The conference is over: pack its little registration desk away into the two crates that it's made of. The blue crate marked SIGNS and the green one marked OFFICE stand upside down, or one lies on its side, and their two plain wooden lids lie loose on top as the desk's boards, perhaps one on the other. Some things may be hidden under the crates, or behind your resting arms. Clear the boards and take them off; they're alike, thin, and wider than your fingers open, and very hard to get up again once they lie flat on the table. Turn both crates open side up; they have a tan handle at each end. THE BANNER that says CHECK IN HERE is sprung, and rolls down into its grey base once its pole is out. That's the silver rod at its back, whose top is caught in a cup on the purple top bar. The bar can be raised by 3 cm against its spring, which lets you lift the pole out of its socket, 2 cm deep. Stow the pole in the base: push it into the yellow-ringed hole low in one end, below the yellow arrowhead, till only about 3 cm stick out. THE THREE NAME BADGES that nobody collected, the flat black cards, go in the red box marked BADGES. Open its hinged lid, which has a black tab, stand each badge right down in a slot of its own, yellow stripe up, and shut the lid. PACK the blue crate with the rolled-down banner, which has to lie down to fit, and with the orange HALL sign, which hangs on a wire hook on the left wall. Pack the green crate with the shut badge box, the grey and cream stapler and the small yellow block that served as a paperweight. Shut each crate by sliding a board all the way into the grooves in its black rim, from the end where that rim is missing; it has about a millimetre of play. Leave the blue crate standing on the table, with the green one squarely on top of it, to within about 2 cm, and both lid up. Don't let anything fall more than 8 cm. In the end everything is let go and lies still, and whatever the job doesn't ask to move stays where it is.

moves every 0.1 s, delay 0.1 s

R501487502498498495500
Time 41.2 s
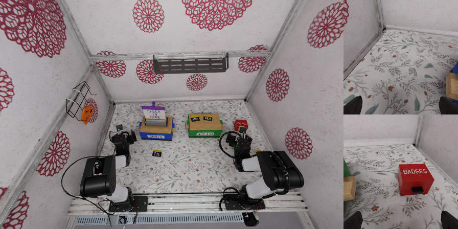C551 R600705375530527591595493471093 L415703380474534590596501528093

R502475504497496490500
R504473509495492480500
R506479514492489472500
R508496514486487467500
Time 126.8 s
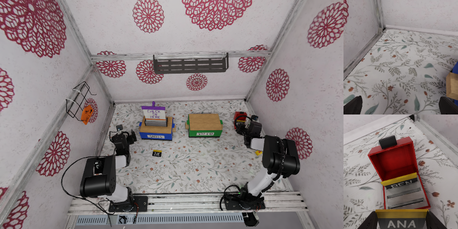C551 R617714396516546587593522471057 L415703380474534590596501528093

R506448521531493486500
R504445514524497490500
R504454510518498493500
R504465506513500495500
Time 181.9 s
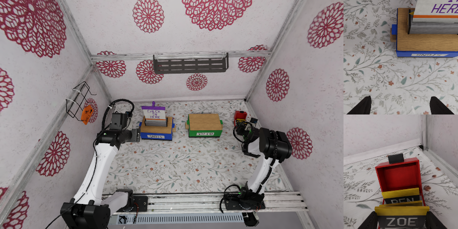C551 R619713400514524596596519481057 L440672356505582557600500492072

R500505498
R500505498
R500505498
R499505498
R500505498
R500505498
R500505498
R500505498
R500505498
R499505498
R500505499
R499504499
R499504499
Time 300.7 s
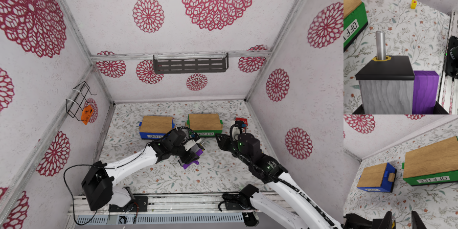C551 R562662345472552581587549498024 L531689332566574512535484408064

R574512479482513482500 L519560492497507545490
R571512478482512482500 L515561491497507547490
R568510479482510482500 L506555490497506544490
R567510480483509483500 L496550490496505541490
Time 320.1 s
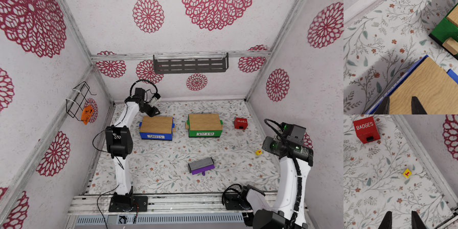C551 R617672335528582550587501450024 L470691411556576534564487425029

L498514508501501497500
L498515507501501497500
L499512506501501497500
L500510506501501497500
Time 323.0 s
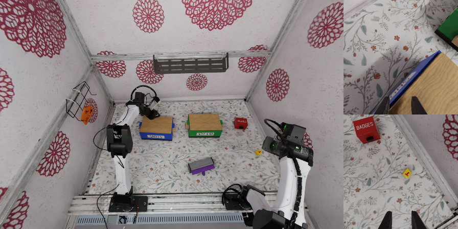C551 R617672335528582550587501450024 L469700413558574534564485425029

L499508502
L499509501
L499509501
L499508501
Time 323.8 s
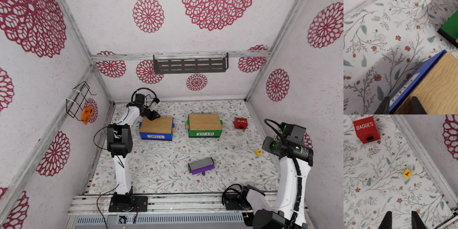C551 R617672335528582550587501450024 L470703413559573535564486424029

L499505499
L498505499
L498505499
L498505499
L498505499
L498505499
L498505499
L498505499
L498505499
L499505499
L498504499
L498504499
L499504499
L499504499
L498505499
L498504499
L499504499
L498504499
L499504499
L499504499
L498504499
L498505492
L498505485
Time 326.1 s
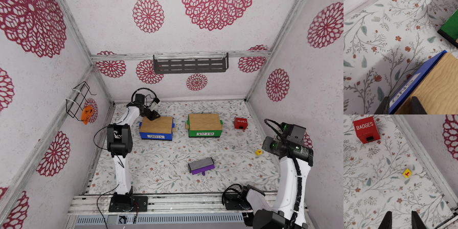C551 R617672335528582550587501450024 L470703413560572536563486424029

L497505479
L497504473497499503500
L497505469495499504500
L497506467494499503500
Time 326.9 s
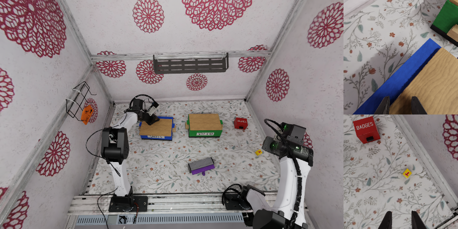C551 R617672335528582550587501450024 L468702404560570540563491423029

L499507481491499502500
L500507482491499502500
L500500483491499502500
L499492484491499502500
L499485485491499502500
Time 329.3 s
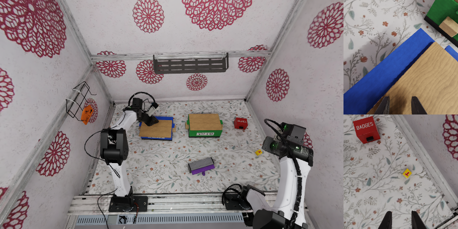C551 R617672335528582550587501450024 L467701400558575532563484424029

L502483503503499500500
L502484503503500500500
L502484503503500499500
L502484502503499499500
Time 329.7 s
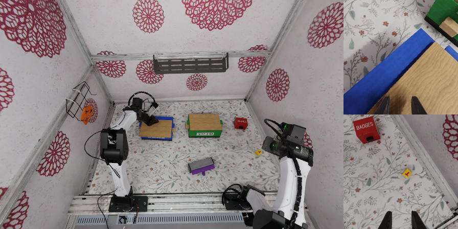C551 R617672335528582550587501450024 L467700400557575533564484424029

L502486501503500499500
L502486501503500499500
L502486501503500499500
R487501481 L495483493503495500500
R475501461500499499500 L486480484502489500500
R456505461501495493500 L472475469501480502500
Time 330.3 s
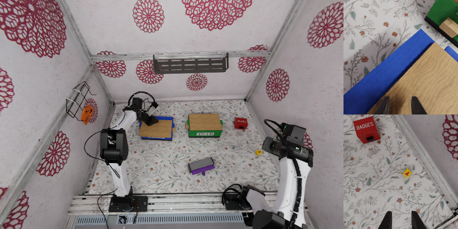C551 R615671332528581551587501450024 L467700398556576533565483426029

R444509471501491488500 L460468462502473503500
R438516492499488483500 L451465460503469504500
R448519502500494478500 L449467461503467504500
R456515510505499473506 L449473461502466504500
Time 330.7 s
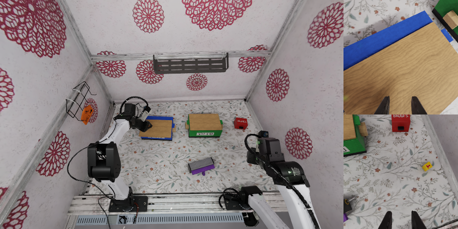C551 R587674327520577560598489482024 L454692383543578546583486446029

R462510515510502470506 L449479458500466504500
R461504519515500470505 L448481455498465503500
R456501521517495472500 L447481452497465503500
R450498522517490473500 L447483450497465503500
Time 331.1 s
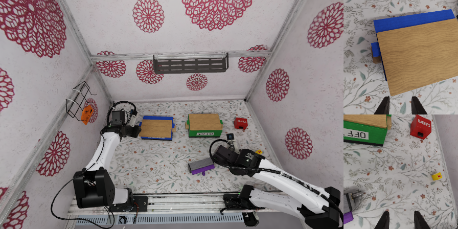C551 R568682332536567565590458493031 L438684370523578558596490475029

R444495524516486475500 L448486447496466504500
R437492526515483476505 L449488445495466503500
R433493526514481475505 L450489444494466503500
R432495525513479473500 L450489443494466503500
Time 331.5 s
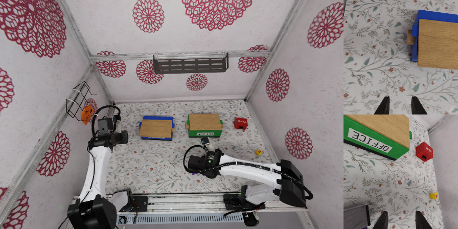C551 R548686338540551576577437502036 L422677355500579561599493509029

R431496524512477471500 L451490442494466503500
R430496524511476470500 L457490448495470503500
R428495524511476469500 L464488456496475503500
R425496523510476468506 L475487468498482503500
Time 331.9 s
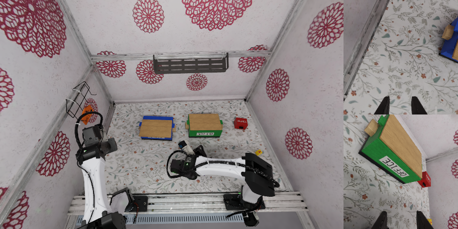C551 R526690345532537587556419514036 L408675339480582553592497539029

R424496522510476467506 L482488477499486503500
R422497522510476467505 L490491486500492502500
R421497522511477467500 L494492491500495502500
R423503524510481471500 L496492495501496502500
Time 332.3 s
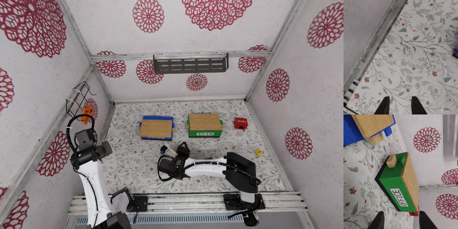C551 R504693352517525595527406520043 L405674334475584549588498548029

R425510526509484474500 L497491497502497503500
R429520531507489481500 L496491498502497503500
R435521535506494490500 L497491498502498502500
R456508526504497497500 L497491498502498502500
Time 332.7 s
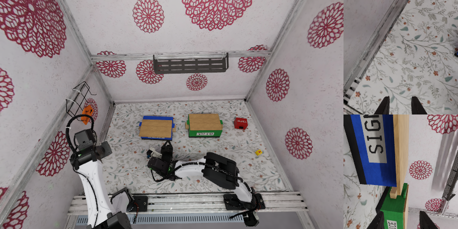C551 R482703360507517598502401517043 L404674334475584548588499548029

R478500515503499500500 L497491499503498502500
R493495505 L497491499503498502500
R495495501 L497492499503498502500
R496496501 L497492499503498502500
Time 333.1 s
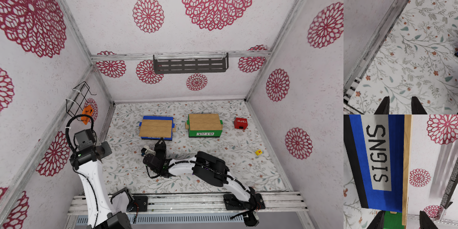C551 R478703364507515599501401515043 L404674334475584548587499549029

R497497501 L497491499503498502500
R497498501 L498492499502498502500
R497498501 L498492499502498502500
R497498501 L498492499503498502500
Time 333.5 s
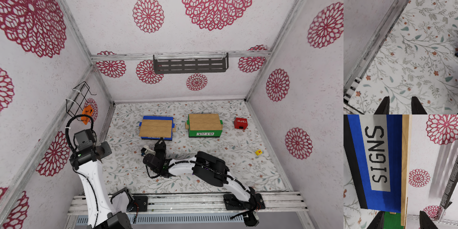C551 R478703364507515599501401515043 L404674334474584548587499549029

R497498501 L498491500503498502500
R497498501 L498491500503498502500
R497499501 L498491500503498502500
R498500500 L498491500503498502500
R500502500 L498492500503498502500
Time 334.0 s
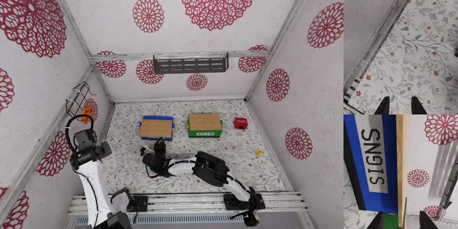C551 R477702364506514599503401514043 L404674334474584548587499549029

R500503500 L498492499502499502500
R500503500 L498494499502499502500
R501503500 L498495500
R500503500 L498497500
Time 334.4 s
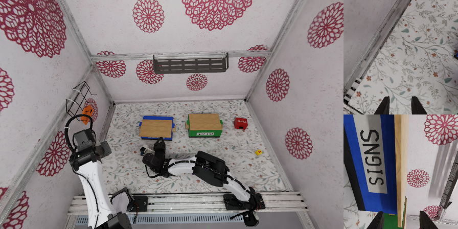C551 R477702364506514599503401514043 L404673334474583549587498549029

R500503500 L498497500
R500503500 L498497500
R500503500 L498497500
R500503500 L498497500
R500503500 L499497500
R501503500 L499497500
R501502499 L499498500
L499498501
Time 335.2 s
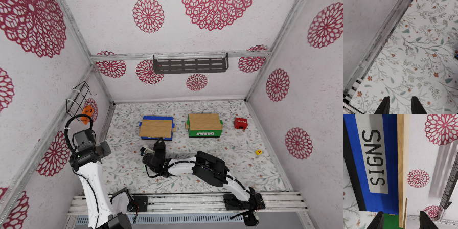C551 R477703364506514599502401514043 L404673333473583549587499550029

L499498501
R500501501
R499502504501500499500
R498503509503500499500
R497503515505500500500
R498501519507500500500
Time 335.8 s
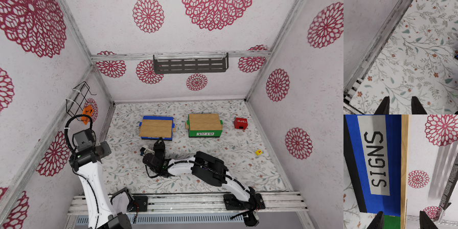C551 R476704366506513599501401513043 L404672333473582549587499550029

R499497521508500501500
R500494519509500501500
R501491516509500501500
R501490513508500502500
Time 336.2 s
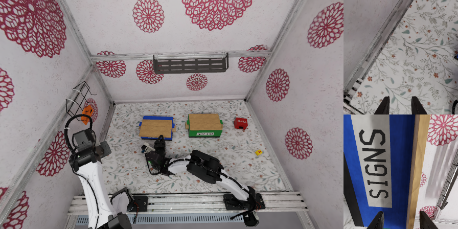C551 R477706372508505600499400506043 L404672333472582549587499550029

R500490509506500502500
R499489505504499502500
R498491502503499502500
R498494501
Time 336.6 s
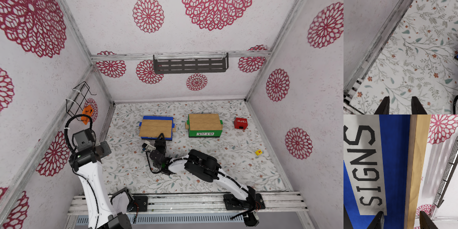C551 R477705374509501600500400501043 L404672333472582550587499550029

R499497501
R499498501
hold
hold
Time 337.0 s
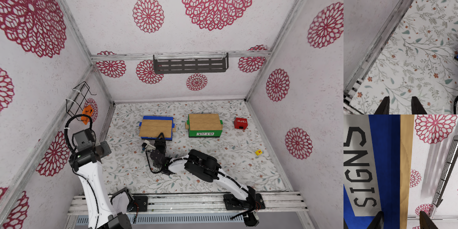C551 R477704374509500600500400500043 L404672334472582550587499550029

hold
R499500501500499500460
R499501501500499500460
R499501501500499500480
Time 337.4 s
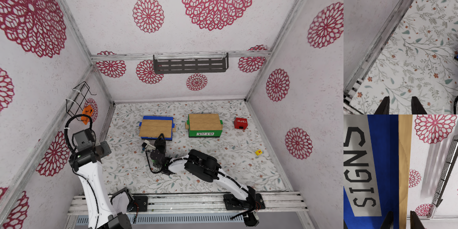C551 R477703374509500600500400500006 L404672334472582550587499550029

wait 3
R500490501
R500479501
R500462500
R501446500
R503430501
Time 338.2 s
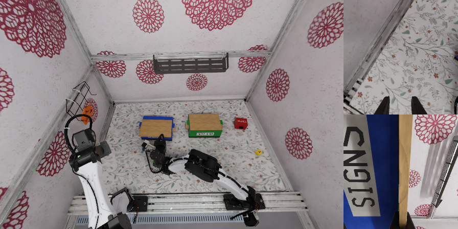C551 R477701374509501600497400501006 L404672334472582550587499550029

R506418501501499504496
R519425504502496505495
R530437506502494505495
R541459508501491503495
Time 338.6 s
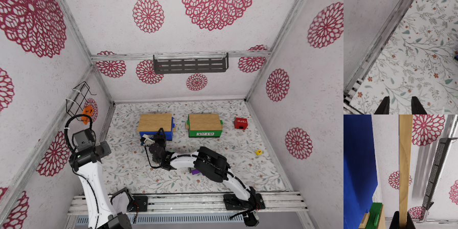C551 R481683376505501600498400501006 L404672334472582550587499550029

R543474509501490502495
R539481508502489504495
R536478507503488506495
R535473506504487508495
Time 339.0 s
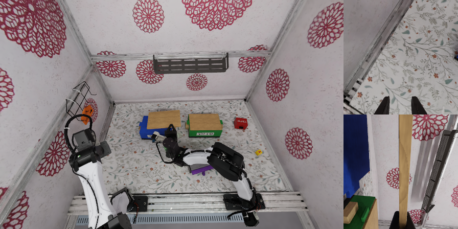C551 R496684380499505600492400505006 L404672334472582550587499550029

R534468505505487509495
R535466506506486510495
R535468505506486510495
R533471504506486509495
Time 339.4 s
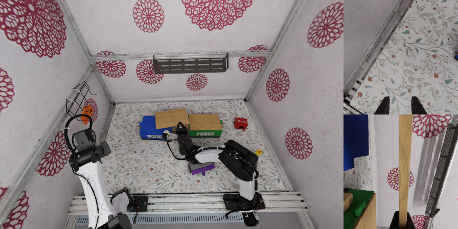C551 R510684384489507599493400506006 L404672334472582550587499550029

R533471504506486508495
R532470504507485508495
R531470503507485508495
R531470502507484508495
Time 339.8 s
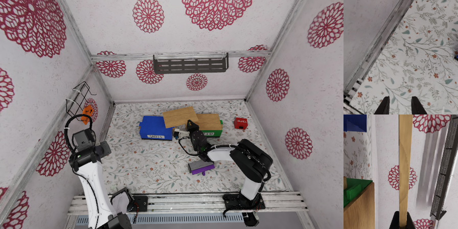C551 R524684388481508598494400507006 L404672334472582550587499550029

R531471502507484507495
R529471501508484506495
R529471500508484506495
R528472500508483505495
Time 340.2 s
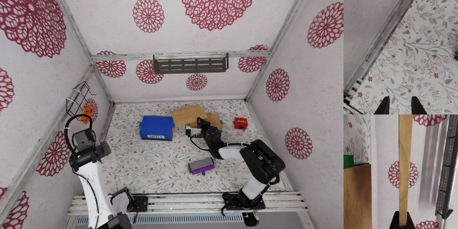C551 R539683392472509595496400508006 L404672334472582550587499550029

R527472499508483505495
R527472499508483504495
R526473498508482504495
R525474497508482503495
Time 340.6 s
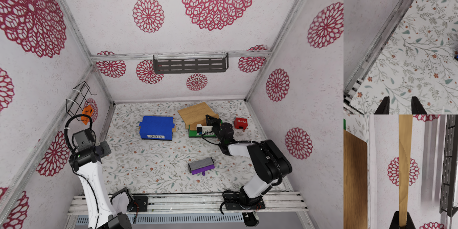C551 R555683396461508592499400508006 L404672334472582550587499550029

R526474497508482502495
R525476498508482502495
R524477501508482501495
R524480503507482501495
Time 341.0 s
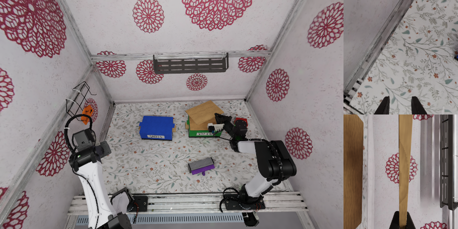C551 R568680399451505587501400506006 L404672334472582550587499550029

R525483503506482500495
R525484502505483500495
R526489502505483500495
R527495501504483499495
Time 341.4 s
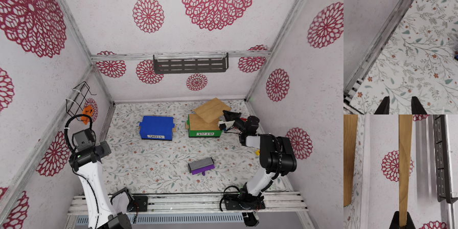C551 R579679402443502582501400503006 L404672334472582550587499550029

R520498500502485499495
R513509498502488500495
R505517497502489500495
R500520497502491500495
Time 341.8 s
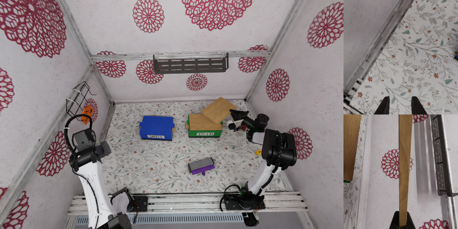C551 R588683403435501576501400502006 L404672334472582550587499550029

R499518497501494500495
R499509497504496499495
R498505498505497499495
R498506498504498499495
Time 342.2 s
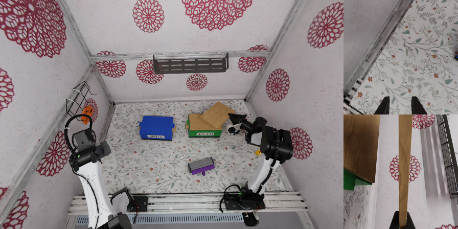C551 R588691403432501573501400503006 L404672334472582550587499550029

R498505498
R498503498
R498503498
R498505498
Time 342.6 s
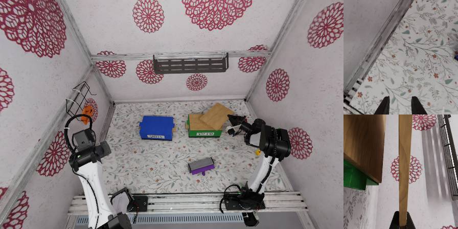C551 R588695403431500573501400501006 L404672334472582550587499550029

R498506498
R498505498
R498502498
R498499498
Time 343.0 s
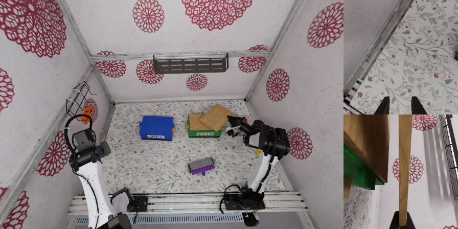C551 R588697403431500573501400501006 L404672334472582550587499550029

R498497498
R498497498
R498498498
R498498498
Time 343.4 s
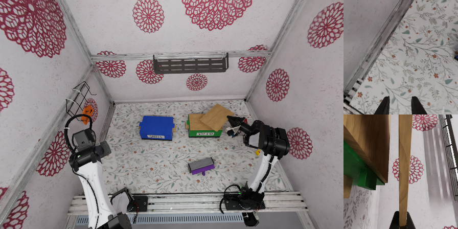C551 R588697403431500572500400500006 L404672334472582550587499550029

R499498498
R499499498
R499499498
R499499498
R499499498
R499499498
R499498499
R500498499
R500497500
R500497500
R500497500
R500497500
R500497500
R500497500
R500497500
R500497500
R499497500
R499498500
R500498500
R501504499
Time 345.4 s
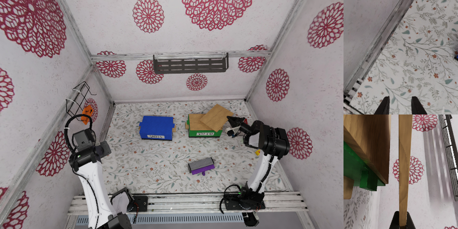C551 R587697403431500572501400501006 L404672334472582550587499550029

R500515498
R499520498
R499520498
R500518499
R500512499
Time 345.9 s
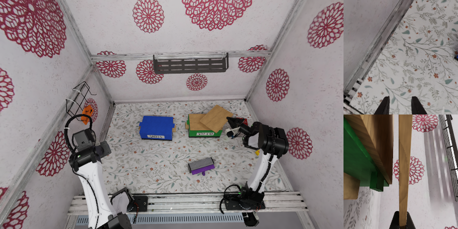C551 R587699402431500572501400500006 L404672334472582550587499550029

R500510500
R500511500
R500511500
R500512500
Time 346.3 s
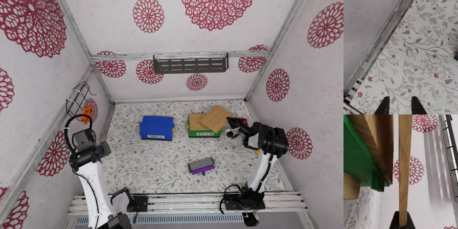C551 R587699402431499572500400499006 L404672334472582550587499550029

R500512500
R500512500
R500512500
R500512500
R501510500
R501506500
hold
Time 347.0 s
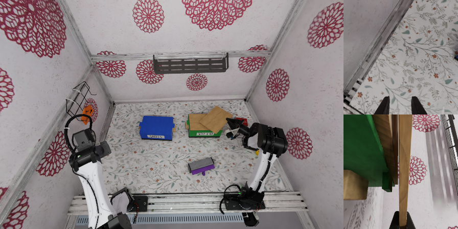C551 R587702402431500572501400501006 L404672334472582550587499550029

hold
hold
R500501500500500500525
R500501500500500500525
